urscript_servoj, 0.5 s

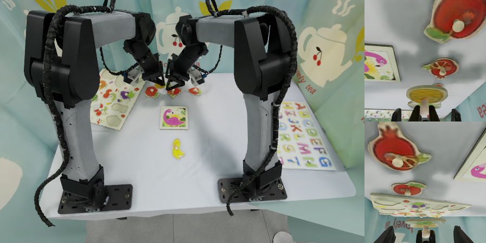R joints 21 121 96 -53 -31 113, 389 12 89, -2 55 -84, -100 -2 0, 62. L joints -18 118 96 -59 22 -112, 386 35 92, 1 -40 -92, 100 4 -1, 11. Camera -104 3 580, 54 -6 -84, -6 -100 3
servoj([0.3650, 2.1089, 1.6727, -0.9181, -0.5444, 1.9729]) # right
rq_move(86) # right
servoj([-0.3213, 2.0640, 1.6712, -1.0316, 0.3840, -1.9553]) # left
rq_move(226) # left

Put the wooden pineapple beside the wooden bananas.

servoj([0.3731, 2.1421, 1.6845, -0.9200, -0.5362, 1.9716]) # right
rq_move(255) # left
